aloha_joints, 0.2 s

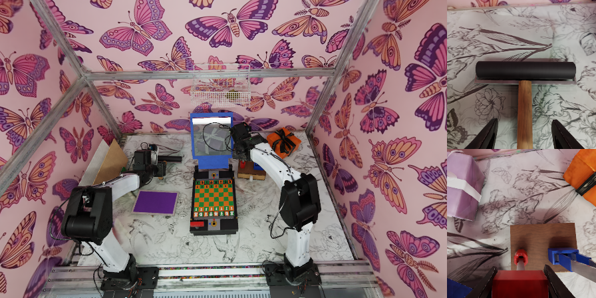R joints 25 113 100 -51 18 30, 459 -150 161, 52 -9 -85, -18 -98 -1, 48. L joints -5 103 58 0 -1 0, 462 269 73, 70 -5 -71, -7 -100 0, 57. Camera -93 -46 888, 63 -1 -78, -2 -100 -1
[-0.086, 1.803, 1.006, 0.004, -0.019, -0.008, 0.62, 0.433, 1.967, 1.747, -0.893, 0.313, 0.528, 0.52]

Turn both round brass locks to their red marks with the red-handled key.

[-0.086, 1.803, 1.006, 0.004, -0.019, -0.008, 0.62, 0.435, 1.953, 1.749, -0.893, 0.316, 0.514, 0.39]
